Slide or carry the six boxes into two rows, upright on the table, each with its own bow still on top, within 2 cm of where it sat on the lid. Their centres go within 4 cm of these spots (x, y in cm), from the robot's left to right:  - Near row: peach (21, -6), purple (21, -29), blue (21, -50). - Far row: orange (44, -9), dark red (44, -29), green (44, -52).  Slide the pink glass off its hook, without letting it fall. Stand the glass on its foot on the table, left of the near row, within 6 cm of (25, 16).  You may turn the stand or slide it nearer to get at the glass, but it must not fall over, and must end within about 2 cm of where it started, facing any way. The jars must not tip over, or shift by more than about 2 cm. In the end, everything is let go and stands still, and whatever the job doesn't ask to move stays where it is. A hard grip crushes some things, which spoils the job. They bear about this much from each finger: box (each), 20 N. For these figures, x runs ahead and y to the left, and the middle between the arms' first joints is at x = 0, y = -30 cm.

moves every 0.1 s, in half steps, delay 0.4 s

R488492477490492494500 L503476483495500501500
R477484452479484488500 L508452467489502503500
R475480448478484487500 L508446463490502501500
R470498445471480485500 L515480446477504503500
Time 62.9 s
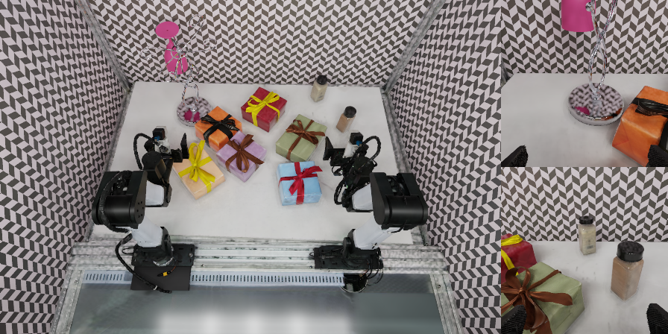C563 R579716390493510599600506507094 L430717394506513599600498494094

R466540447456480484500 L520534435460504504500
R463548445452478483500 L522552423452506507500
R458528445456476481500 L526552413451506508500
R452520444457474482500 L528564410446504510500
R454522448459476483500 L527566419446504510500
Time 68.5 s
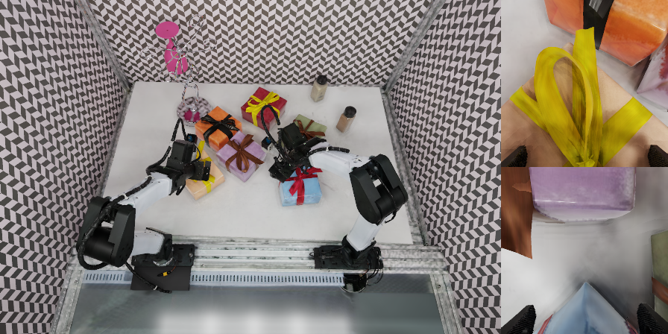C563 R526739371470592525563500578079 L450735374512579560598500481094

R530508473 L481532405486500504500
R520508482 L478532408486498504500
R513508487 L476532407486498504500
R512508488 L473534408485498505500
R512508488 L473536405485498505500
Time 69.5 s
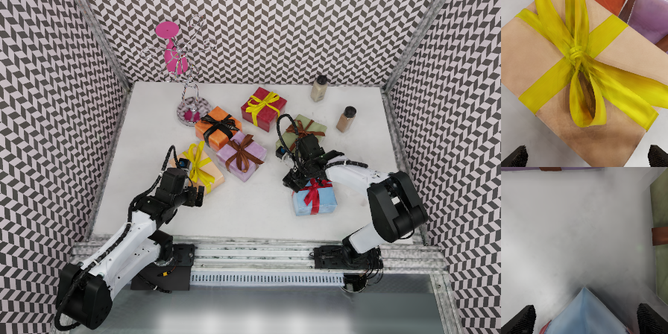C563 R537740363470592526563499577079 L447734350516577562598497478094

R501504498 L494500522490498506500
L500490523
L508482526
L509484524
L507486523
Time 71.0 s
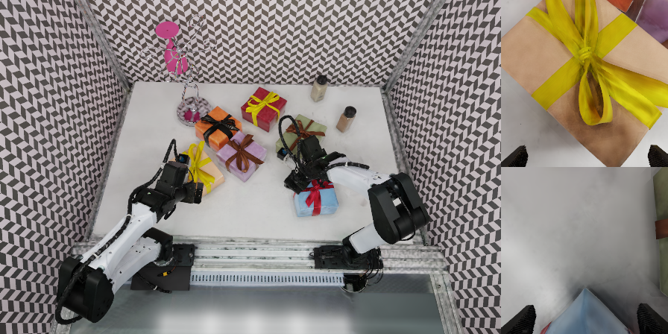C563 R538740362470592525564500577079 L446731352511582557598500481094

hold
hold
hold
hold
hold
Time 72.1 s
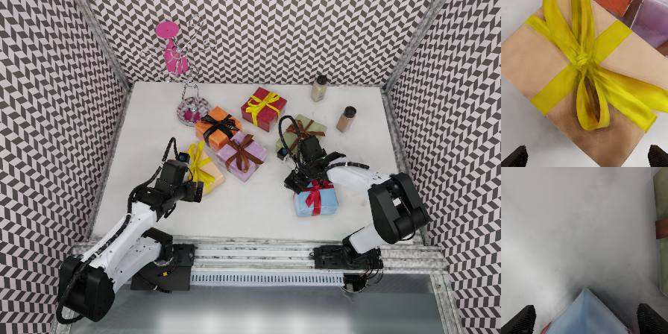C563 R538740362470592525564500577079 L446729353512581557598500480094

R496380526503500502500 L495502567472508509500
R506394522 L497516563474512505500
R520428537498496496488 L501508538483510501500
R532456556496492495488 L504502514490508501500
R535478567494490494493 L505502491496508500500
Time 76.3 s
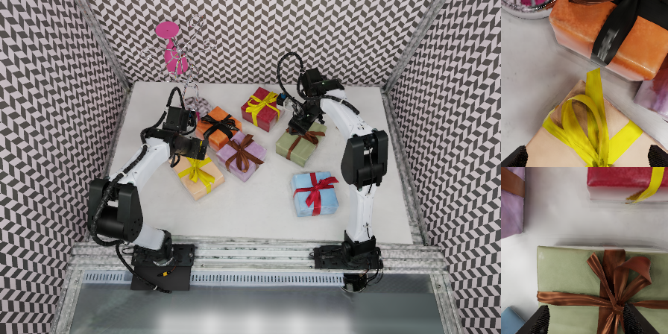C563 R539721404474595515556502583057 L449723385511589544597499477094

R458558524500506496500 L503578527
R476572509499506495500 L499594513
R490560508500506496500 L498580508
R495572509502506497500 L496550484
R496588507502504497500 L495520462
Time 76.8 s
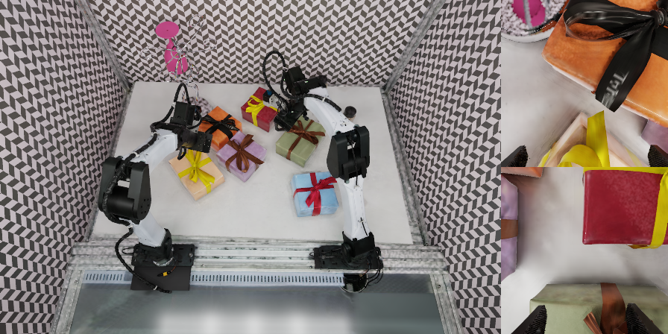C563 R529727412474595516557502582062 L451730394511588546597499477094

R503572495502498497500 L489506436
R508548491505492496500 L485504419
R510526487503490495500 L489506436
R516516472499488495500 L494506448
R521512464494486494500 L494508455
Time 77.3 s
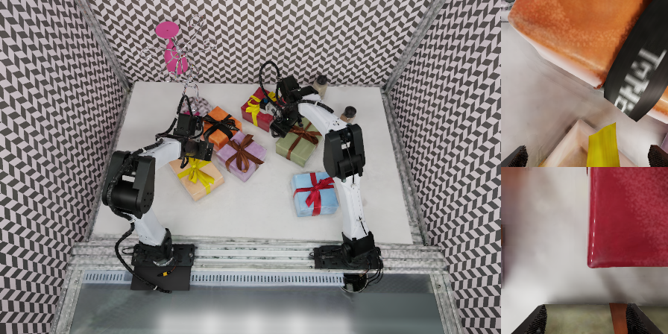C563 R527739412474595515557503582062 L450741391512588546597499477094

R524510459494486494500 L492510454
R528508461494486494500 L493510456
R530506462494486494500 L495512462496496502500
R529504463497486494500 L494514464494496503500
R523504469497490494500 L493514473494496503500
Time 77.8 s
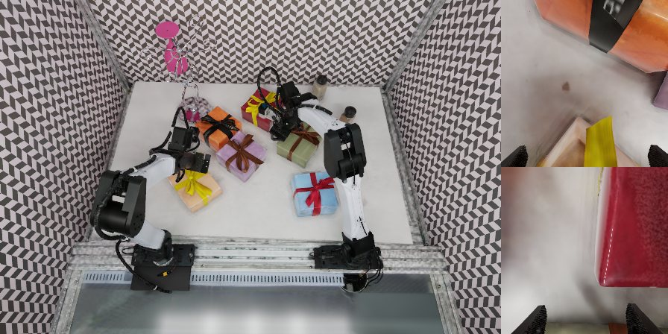C563 R526742411472594517551500586062 L449740380513587547597499477094

R522502471497490494500 L493514480494496503500
R521502473498490496500 L493516480494496503500
R524500470498488496500 L492516482494496503500
R526498469499488495500 L494514483494498503500
R520496477499492495500 L493514484494498503500
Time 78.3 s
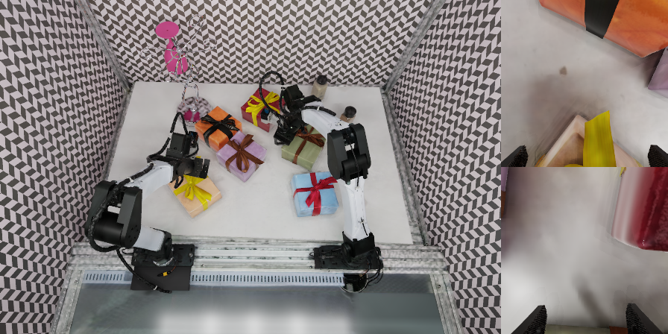C563 R529743407471595514544501590062 L449739376513587548597498477094

R515494483500496496500 L495514485494498503500
R513494487 L495514485494498503500
R512494488 L495512488494498503500
R512494488 L497510489495500501500
R512492488 L497510489
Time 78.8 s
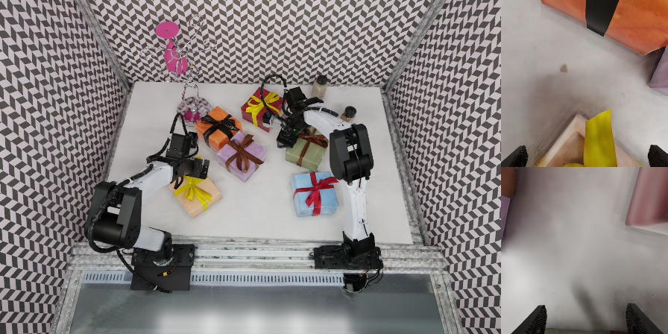C563 R531744404471595511539501592062 L448740375513587548597498477094

R510492492 L497510489
R506494497 L498508492
R504496500 L498508492
R502496501 L499506495
R502496501 L499506495
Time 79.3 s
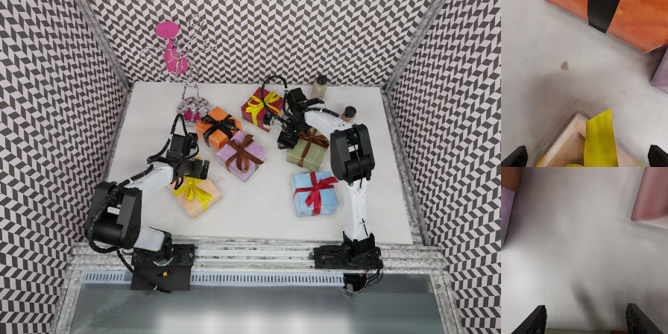C563 R532744403471595510538501592062 L448740375512587548598499478094

L499506495
L499506495
L499506495
L499506495
L499506495
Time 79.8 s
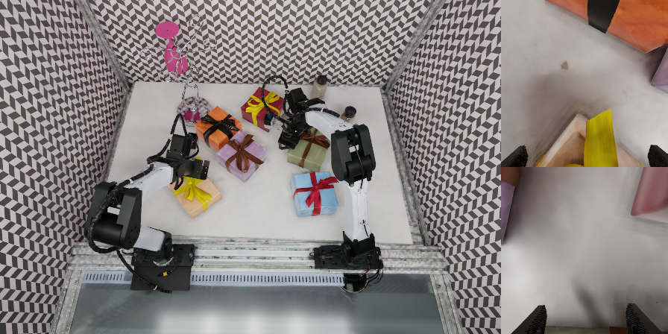C563 R533743403472596511538501592062 L448740375512587548598499478094

L499506495
L499506495
L499506495
R488486505 L501494505
R476474509 L503484515
R475426511 L503448518
R479390511 L504412521
R478374494 L506372525507500500500
R476372474495502501500 L510340538515500497500
R480416467493502500507 L511362544522500494469
R465456449496506507507 L522394557525500494469
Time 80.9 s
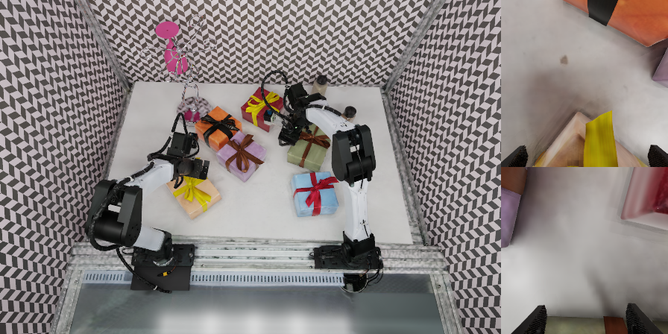C563 R532736405472595512539500592062 L448740373510590542598499478094

R448488435499512513500 L532426568525502494484
R431498429503516518500 L545428589527502493500
R433490465509514519500 L542426590533502492500
R427484482516516524507 L544430598536500491468
R425488481517518526507 L545436605537500489468
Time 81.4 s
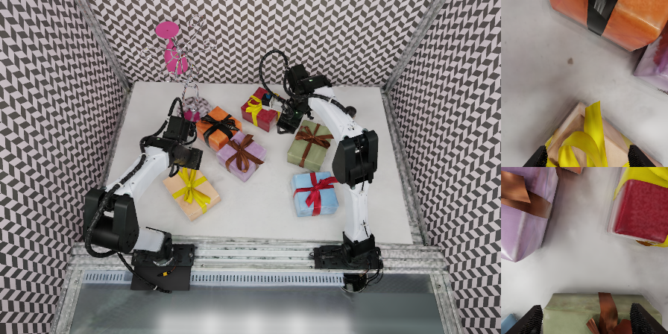C563 R529717401471595514540499592068 L448725373509592537597499477063

R424496467514520527500 L554436620539500488482
R428490476515516523500 L550434613540500487500
R430484489516516524506 L548428607543500486468
R441486498517516522506 L544426603543498486468
R451492497515516518500 L544426603540498487487
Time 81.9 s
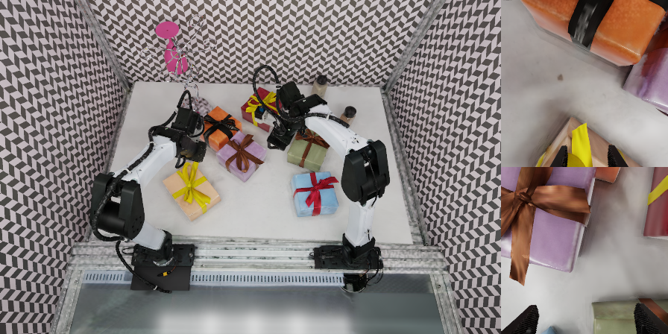C563 R520718388466592517547501588074 L453725380510593536596500474032

R453490498514512515500 L541428596540498487500
R457486502512510514500 L537428591539498488500
R462486505511510513500 L534428585538498487500
R466488503510508511500 L535426583538498487500
R467490501510508511500 L533426582538498487500
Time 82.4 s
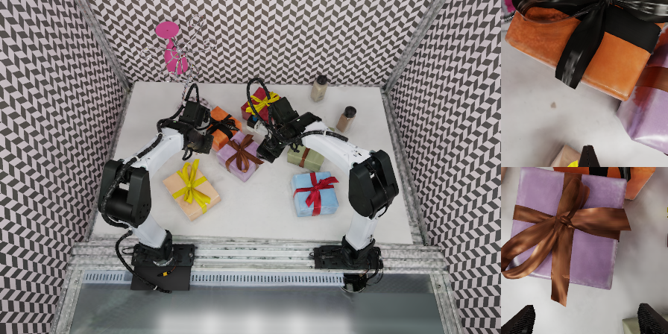C563 R511718380459588525553501585080 L458725388512591539596500472000

R468492500510506511500 L534428580538498487500
R469492501510506511500 L534428580538498487500
R473490507508506510500 L530428576535498488500
R475490511508504510500 L527426572535498488500
R478490513508502507500 L525426568535498488500
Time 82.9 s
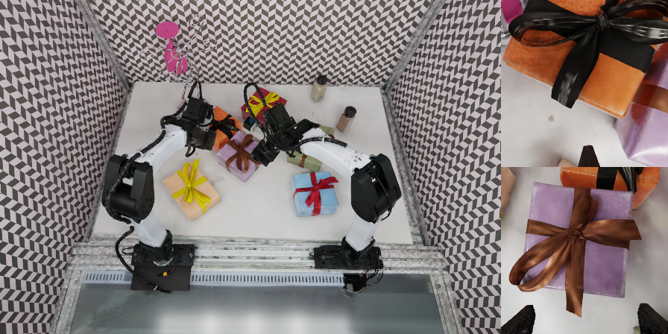C563 R507718378457585529557501582080 L460725392513590541596500471000

R479492511508502507500 L524428565535498488500
R481492509506502506500 L524430565535498488500
R481492509506502506500 L524430565535498488500
R484494507504500505500 L521434559532498489500
R490496506 L517450545526498492500
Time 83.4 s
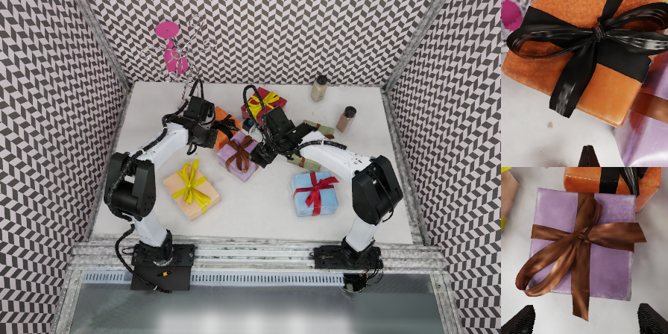C563 R506717377456584531558501581080 L461725394513590542596500471000

R494500506 L510466529517498494500
R496502502 L506478517512498495500
L503484511506498497500
L501488505
L500492500
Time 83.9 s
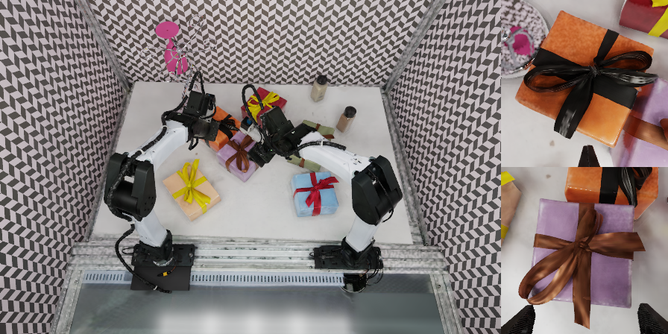C563 R504716378454582533559500581080 L464719400516584551596500471000

L498496499
L499498497
hold
hold
hold
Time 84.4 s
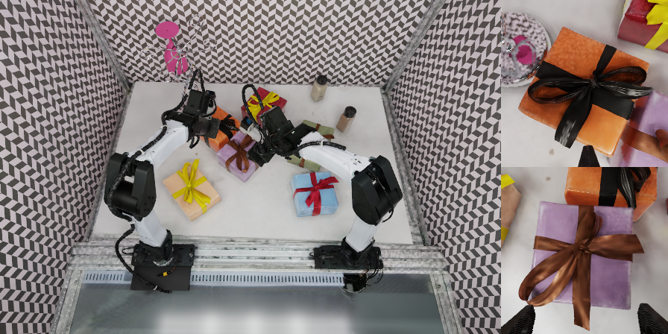C563 R504716378453582534559500581080 L464717402517582554596499472000

hold
hold
hold
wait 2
L505510526
L512516554
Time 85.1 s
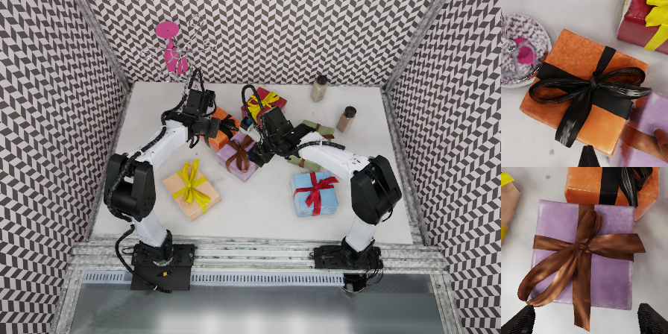C563 R503717378454582533559500581080 L464716402517582555596499472000

L517524577
L517542585
L517552582494502503500
L515548581495502501500
L512552579495502501500
L507558578494500503500
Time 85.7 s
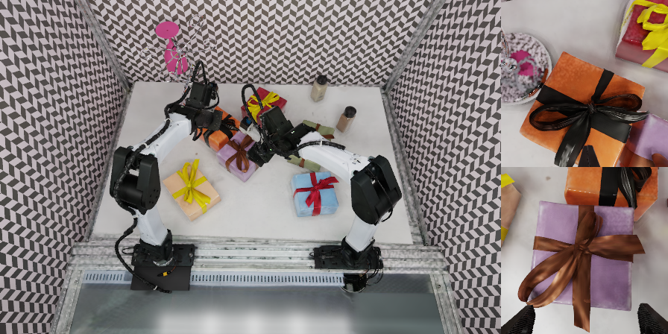C563 R503716378453582533559500581080 L467715410517580557596499472000

L505560566491502504500
L497578533491502504500
L490592501491502504500
L482590475491502504500
L481584465494502503500
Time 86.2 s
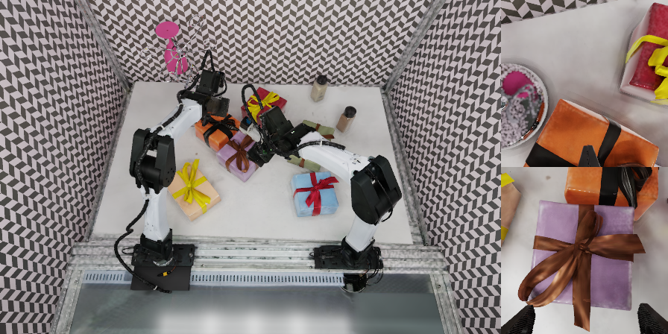C563 R503716378454582533559500581080 L472719428517579558596499473000

L480562463
L480544463
L483544467
L485544475492504502500
L469542466489504503500
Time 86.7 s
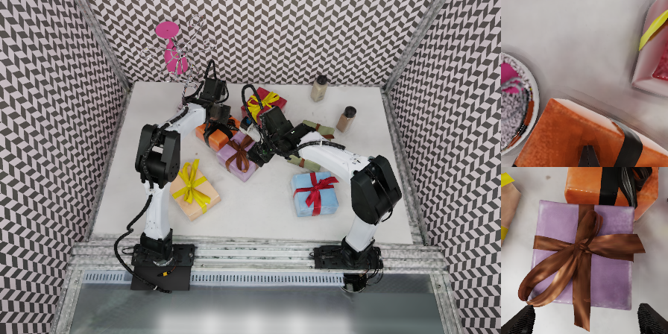C563 R503716378454582533559500581080 L471731427516582556596499473000

L451542450488504505500
L433542437485502505500
L423542434485502505500
L423544434485502505500
L427546434485504505500
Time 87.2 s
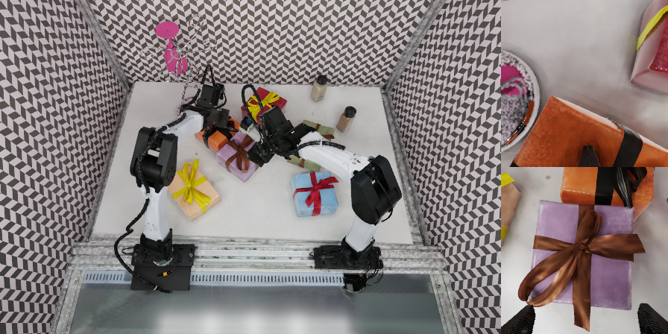C563 R503716378454582533559500581080 L470731424518578560596499473000

L430546433485504505500
L431544432485504505500
L451544445485504505500
L469544458485504505500
L492532486486506504500
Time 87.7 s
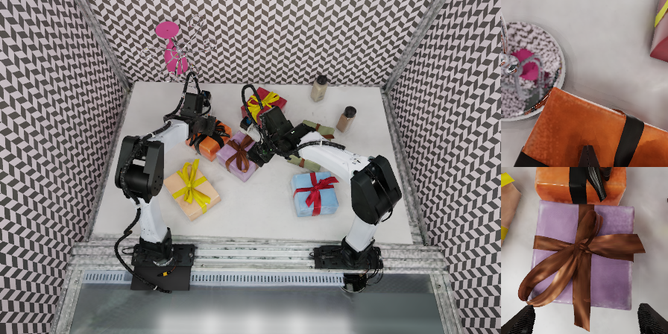C563 R503716378454582533559500581080 L458731416518578560596499474000

L499520502485506503500
L503508518485504503500
L508500533487504502500
L510500534487504502500
L509504531487504502500
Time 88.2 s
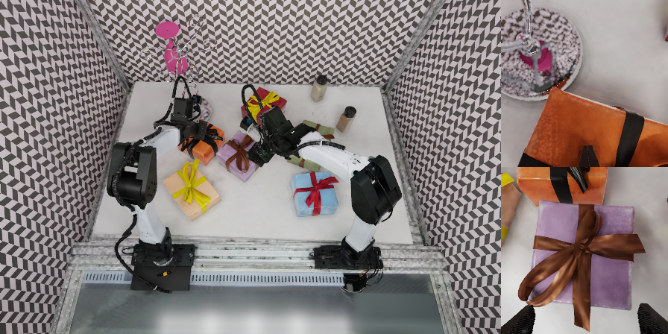C563 R503716378454582533559500581080 L452731411516579560597500474000

L505518515486504501500
L500532500486504501500
L498540487486504501500
L500542488487504502500
L501538491488504500500
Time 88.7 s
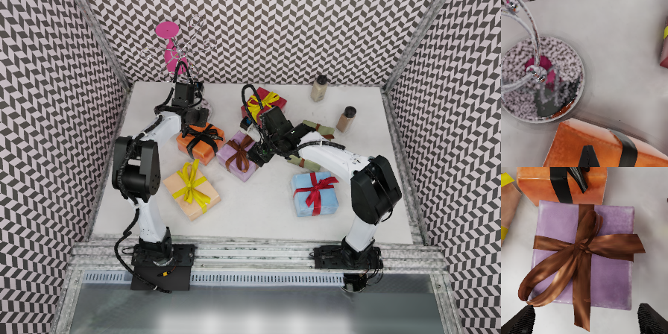C563 R503716378454582533559500581080 L453723420516578560597500474000

L500538493490504501500
L500534493490504501500
L503520495495502501500
L502508497
hold
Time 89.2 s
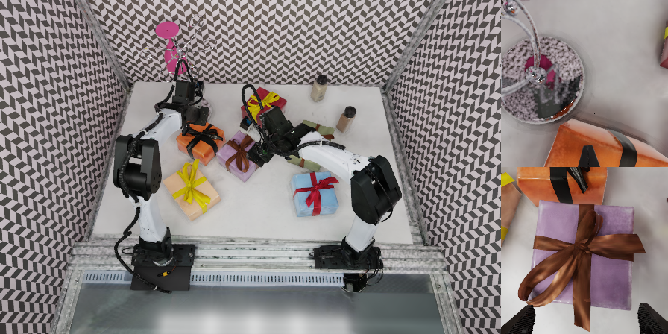C563 R503716378454582533559500581080 L453724420516580558596500474000

hold
R478508517 L494480487
R454516535 L488462472
R435524547 L482444459
R449522535 L486442461
R451520536 L481444470510504494500
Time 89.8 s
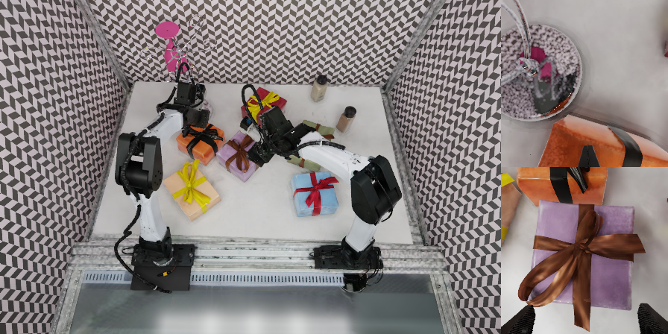C563 R503716379454582533559500581080 L453728419516582555596500472000

R449514544 L477460472515508490500
R437518556 L471472471519510488500
R456522539 L481470484521510489500
R470546527 L481456493532514484500
R478562522499504495500 L477450496543520479500
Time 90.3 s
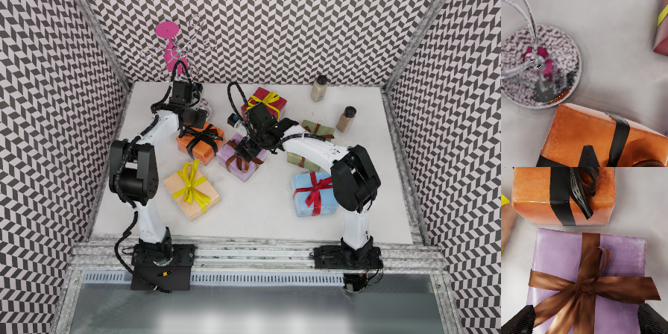C563 R492720386453582532557501582080 L452722414517582555596499471000

R483552520 L479456497538516483500
R499550509 L476450502542520480500
R519540495 L480444507550524478500
R536548482 L474446505554528476500
R550554467 L463446508556528475500
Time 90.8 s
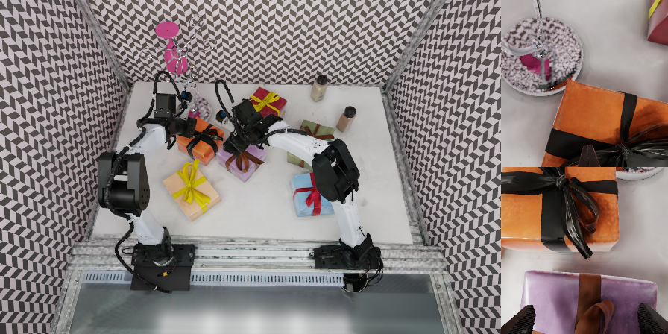C563 R483727392453582531557501582080 L445723408527576560594493466000

R549550468492504493500 L459438529559532475540
R543550470487504490500 L459438541562534474540
R545550452484504488500 L458450556556534475540
R552552431483504485500 L461456563553534478540
R555550426481504484500 L473446558549530485540
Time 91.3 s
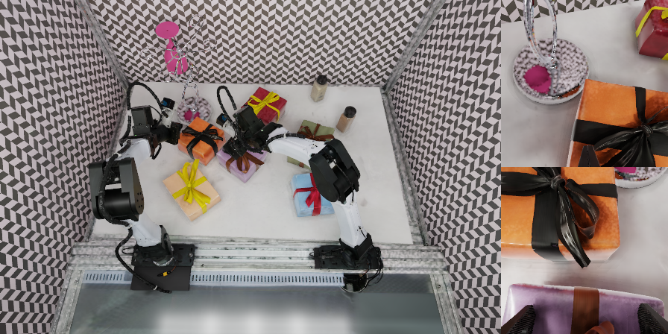C563 R482730394448577538556498583080 L436720407542557570589488456006

R556550421481506484500 L476436565550528486529
R551548418481504484500 L476436567549526485512
R549550417481504484500 L475446566542524483505
R548546415483504485500 L475454566539522481500
R550548411483504485500 L478454568537522480500
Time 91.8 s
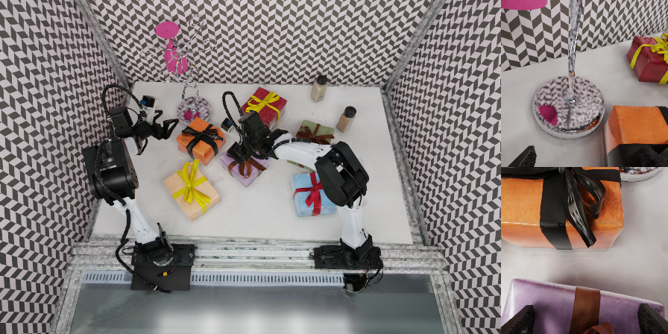C563 R486730389447576539557497582080 L425719417559531574580488441085

R549546417483504485500 L483452564535520484500
R548544419484504484500 L486452566535520484500
R547544421486504485500 L490450568533520483500
R548544422486504485500 L491452571533518483500
R551542418485504486500 L494460569529518482500
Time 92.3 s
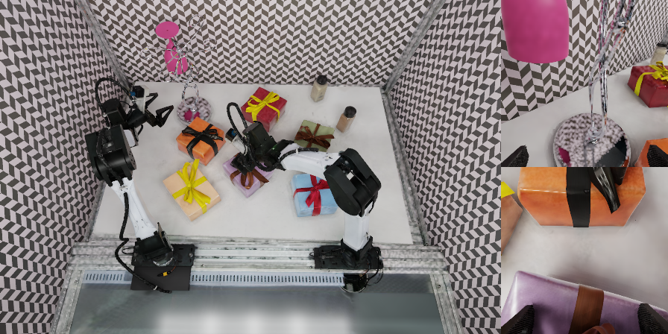C563 R490731379448576538557498582080 L420715433570507571571494430093

R550542420485504486500 L497462568527518481500
R551542421486504485500 L499462569524518479500
R554542413486504485500 L508474542513514482500
R557542408488504486500 L511488516497508482500
R559542400488504486500 L507496504489504484500
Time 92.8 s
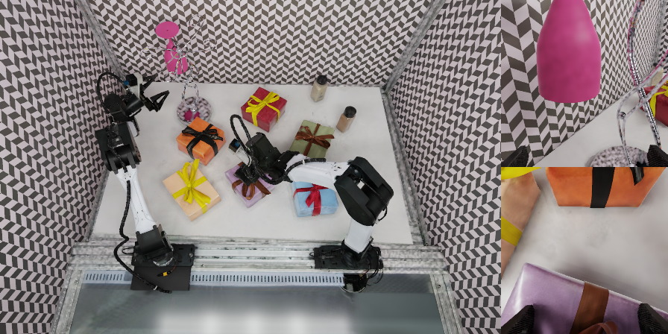C563 R493731369448577538557498582080 L415711449578487562563505422093

R562542399488504486500 L502490504493500489500
R553542427488504486500 L500490504496498491500
R546542453488504486500 L500492504498498492500
R526530483489506484500 L500492504497498494500
R512518495489506484500 L501494505499498495500
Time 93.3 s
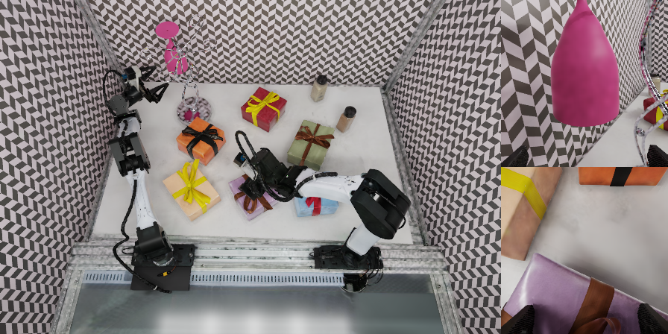C563 R497731355447577537557499582080 L416708456581477554557510419093

R513520494489506484500 L502496504
R503510502491504488500
R500504504494504490500
R495498509495504492500
R498500508499504495500
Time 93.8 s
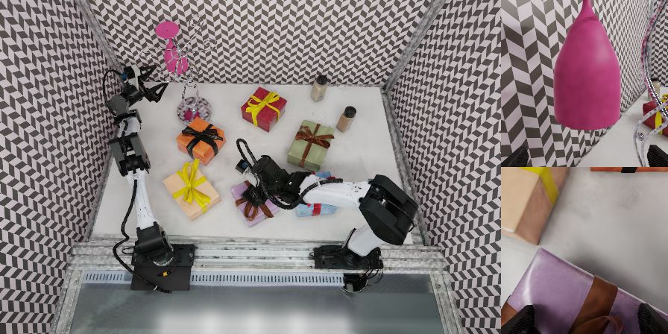C563 R498731350449579535557500582080 L416707456580476555558507419093

R499498506
R498496508
R494492510
R493490512 L498496499
R493492512 L498496499
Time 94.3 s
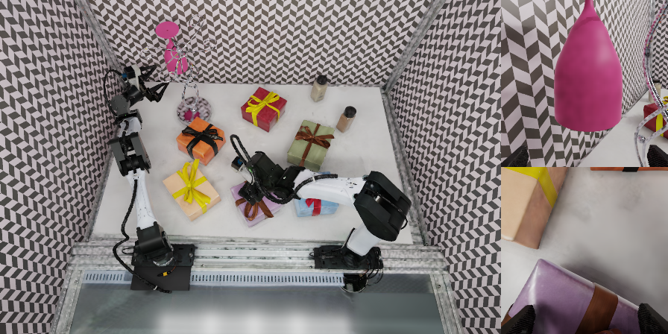C563 R496730351452581533557500582080 L416708457580475555558506419093

R494494510 L498496499
R498498508
R502500504
R505502503
R505502503
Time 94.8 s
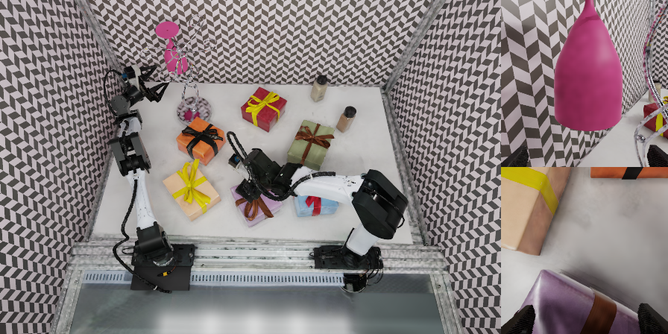C563 R494728353452581533557500582080 L416708457580475555558506419093

R504502505
R504500505
R502500504
hold
hold
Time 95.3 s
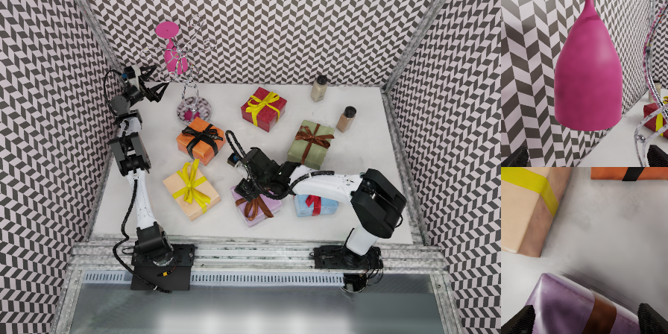C563 R493728353453582533557500582080 L416708457580475555558506419093

hold
hold
hold
hold
R502470504 L518490508502494501500
